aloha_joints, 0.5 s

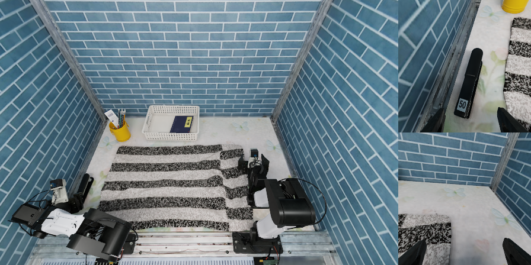R joints -1 88 11 69 8 -7, 363 -331 108, 97 -15 -17, -13 -98 14, 92. L joints 76 52 26 -30 42 48, 161 486 103, 75 24 -62, 27 -96 -4, 64. Camera -125 -60 871, 65 0 -76, 0 -100 0
[1.322, 0.915, 0.451, -0.520, 0.730, 0.836, 0.69, -0.011, 1.544, 0.183, 1.197, 0.147, -0.120, 1.00]

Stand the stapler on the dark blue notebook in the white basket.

[1.334, 0.937, 0.429, -0.509, 0.778, 0.839, 0.70, -0.011, 1.544, 0.183, 1.197, 0.147, -0.120, 1.00]
